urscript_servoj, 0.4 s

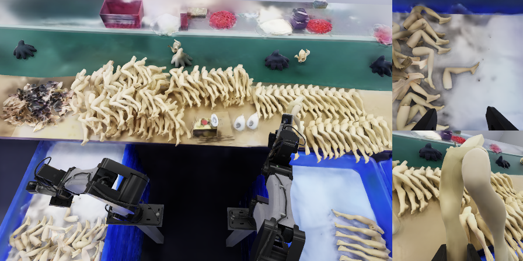R joints -16 47 21 7 11 -14, 295 -341 175, 84 -43 -33, -34 -90 28, 20. L joints 74 69 29 -16 -10 -14, 41 512 46, -3 57 -82, 100 3 -2, 49. Camera -192 -5 951, 52 1 -85, 4 -100 1
servoj([-0.2779, 0.8231, 0.3686, 0.1271, 0.1933, -0.2471]) # right
rq_move(200) # right
servoj([1.2993, 1.2115, 0.5005, -0.2712, -0.1734, -0.2468]) # left
rq_move(118) # left

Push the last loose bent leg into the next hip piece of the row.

servoj([-0.3652, 1.0201, 0.3558, 0.2093, 0.1439, -0.1727]) # right
rq_move(255) # right
servoj([1.3078, 1.4676, 0.3198, 0.2070, -0.2014, -0.2210]) # left
rq_move(116) # left
